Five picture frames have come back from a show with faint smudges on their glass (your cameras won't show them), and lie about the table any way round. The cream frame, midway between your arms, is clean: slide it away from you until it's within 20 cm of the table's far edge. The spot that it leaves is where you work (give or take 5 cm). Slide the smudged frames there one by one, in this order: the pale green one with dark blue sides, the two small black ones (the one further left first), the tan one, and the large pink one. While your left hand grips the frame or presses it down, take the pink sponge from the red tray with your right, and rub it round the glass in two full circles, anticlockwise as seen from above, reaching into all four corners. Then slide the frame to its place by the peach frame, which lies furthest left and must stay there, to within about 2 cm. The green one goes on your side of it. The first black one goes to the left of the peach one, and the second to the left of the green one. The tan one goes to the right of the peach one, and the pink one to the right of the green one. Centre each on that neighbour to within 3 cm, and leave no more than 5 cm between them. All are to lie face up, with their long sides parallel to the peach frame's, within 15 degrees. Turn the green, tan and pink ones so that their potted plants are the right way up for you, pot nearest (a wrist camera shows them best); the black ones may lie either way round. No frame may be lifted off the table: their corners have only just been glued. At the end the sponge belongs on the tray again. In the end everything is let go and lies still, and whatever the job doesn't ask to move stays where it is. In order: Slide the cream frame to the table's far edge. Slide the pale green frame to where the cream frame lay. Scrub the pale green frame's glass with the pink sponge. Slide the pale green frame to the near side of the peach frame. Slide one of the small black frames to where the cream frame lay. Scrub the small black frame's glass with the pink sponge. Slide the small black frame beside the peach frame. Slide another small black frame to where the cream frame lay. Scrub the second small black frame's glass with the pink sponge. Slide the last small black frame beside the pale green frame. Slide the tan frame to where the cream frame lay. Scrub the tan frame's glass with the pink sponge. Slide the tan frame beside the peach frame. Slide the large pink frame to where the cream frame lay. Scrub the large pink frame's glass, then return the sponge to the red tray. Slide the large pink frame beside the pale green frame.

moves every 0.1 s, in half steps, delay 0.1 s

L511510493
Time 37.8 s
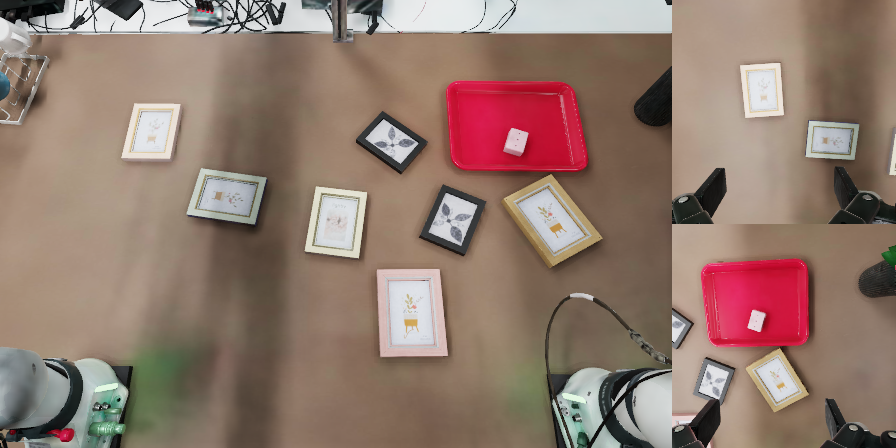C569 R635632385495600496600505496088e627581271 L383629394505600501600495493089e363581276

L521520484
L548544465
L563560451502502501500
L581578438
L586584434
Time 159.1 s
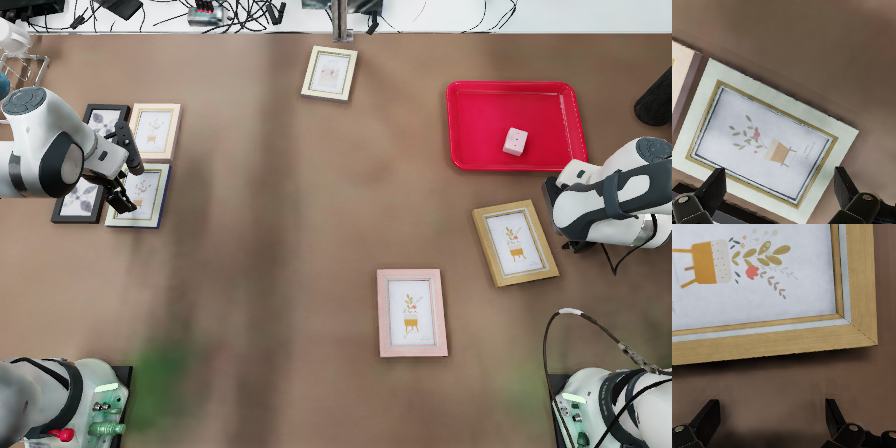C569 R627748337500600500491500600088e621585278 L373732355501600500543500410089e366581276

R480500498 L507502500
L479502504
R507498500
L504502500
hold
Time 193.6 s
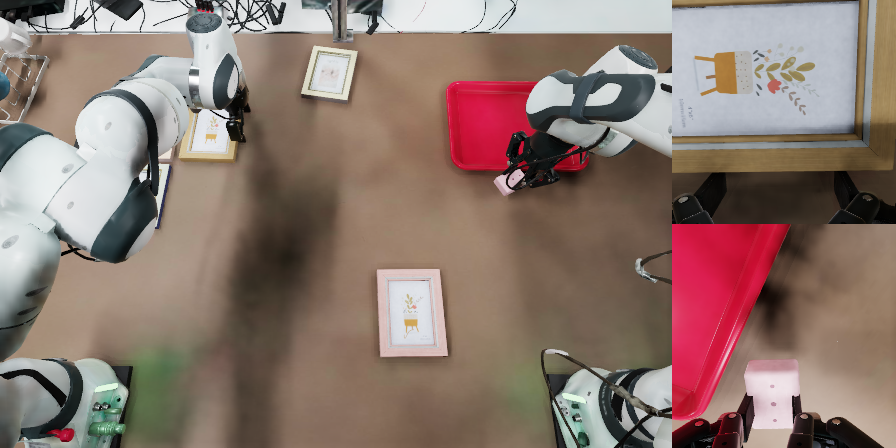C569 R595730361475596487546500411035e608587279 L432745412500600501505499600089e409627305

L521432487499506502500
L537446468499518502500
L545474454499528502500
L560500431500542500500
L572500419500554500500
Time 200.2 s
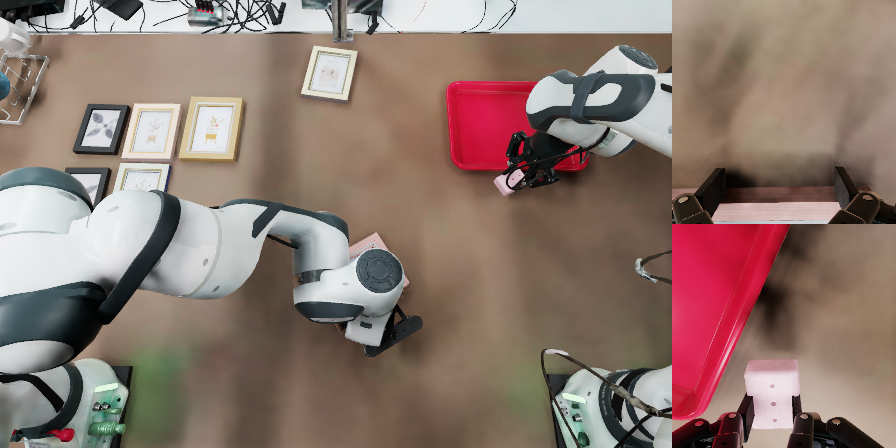C569 R595730361475596487546500411035e608587279 L510747288500600498412499452089e418607277

L462498550500514500500
L467500553501508498500
L474500554
L474500554500498500500
L476500558502494501500
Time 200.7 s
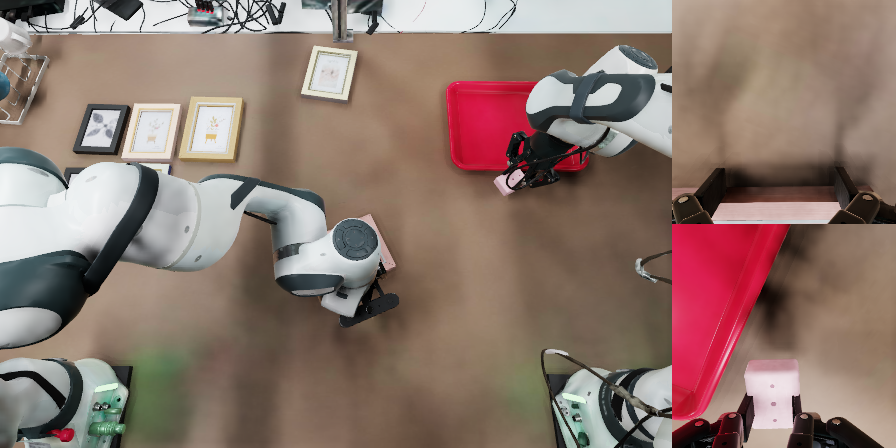C569 R595730361475596487546500411035e608587279 L501747301500600499408500460089e413605283

L477498556500492500500
L479498553500492500500e483502525
L477500552500492500500e482504527
L484500537
L490502517
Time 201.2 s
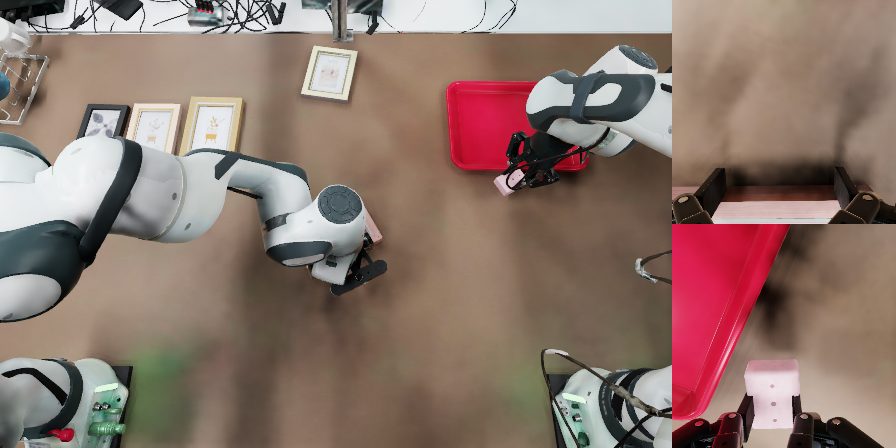C569 R595730361475596487546500411035e608587279 L496747316500600500412500453089e409606288

hold
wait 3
L499486497
L500472496
R484500496 L502446489498494499500
R468500491 L501432487498490499500
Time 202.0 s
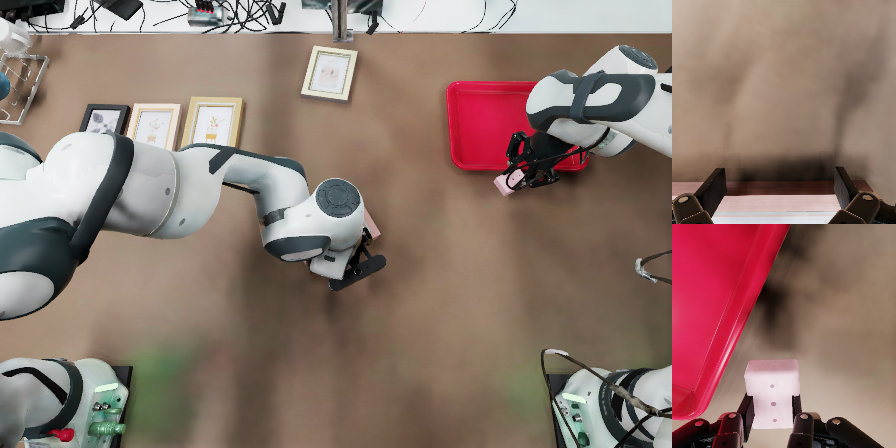C569 R595730361475596487546500411035e608587279 L496743317500600500412500453089e407604287

R428500482 L491448495503476495500
R399500475 L482472503504464493500
R373502469 L470498513503448486500
R368502466 L467500518504436481500
R367500467 L461498519503434479500
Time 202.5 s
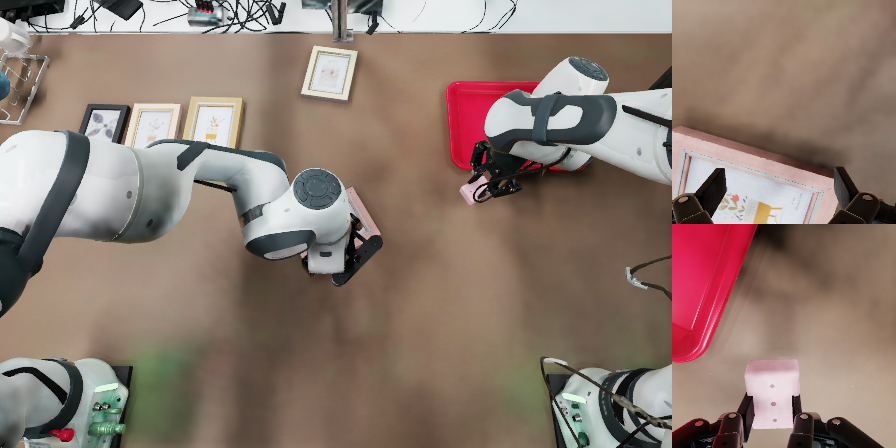C569 R571730354475596487546500411035e603587276 L492734318507600503434507425089e401596282

R366500469 L463500516500434479500
R366504469 L463500520499432478500
R366506469 L463500520497432477500
R365504471 L464498519495434476500
R365502471500498500490 L464498519493436475500
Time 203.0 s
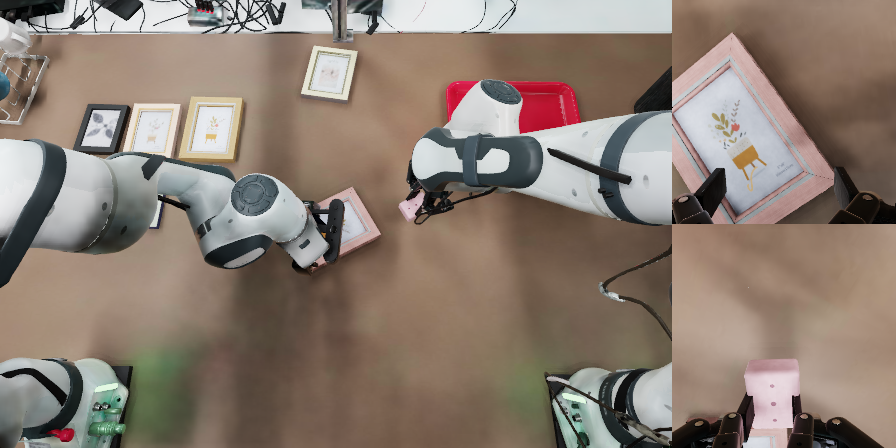C569 R534729345475596487546500411035e592590272 L482734324522597511494512401089e397591278

R366502469 L469498517492442474500
R366502469 L470500515492448477500
R381504474 L477506512492460482500
R395504479 L484510507494470487500
R429510487 L494524503495484493500
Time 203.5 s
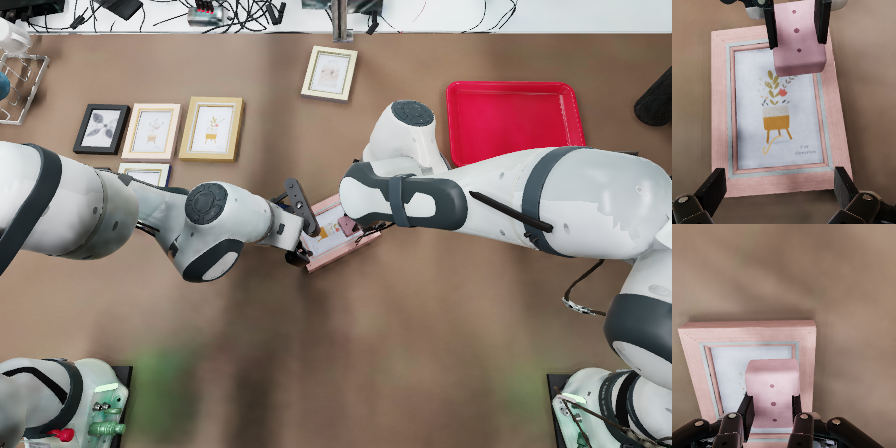C569 R500730336475596487547501412035e579597270 L474734329533593517542502409089e395590279

R448514491 L497534501499494497500
R479528497 L503534499
R493536500 L502526504
R501536503 L502518504
R496530502 L501516503
